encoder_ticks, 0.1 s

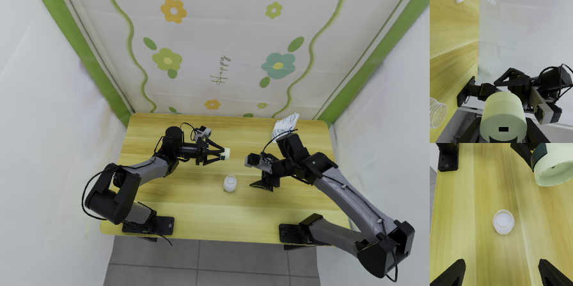R joints 33 64 56 -52 -32 -43, 171 -86 180, 5 67 -74, 100 -9 -2, 79. L joints -24 84 32 42 66 -89, 242 40 192, 0 -100 -9, 14 -9 99, 44. Camera -121 42 946, 47 2 -88, 6 -100 0
2423,2780,2680,1462,1688,1560,79,1779,3001,2414,2528,2803,1035,44

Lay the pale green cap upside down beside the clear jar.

2361,2757,2528,1863,1437,1728,80,1763,3050,2358,2923,2824,849,34
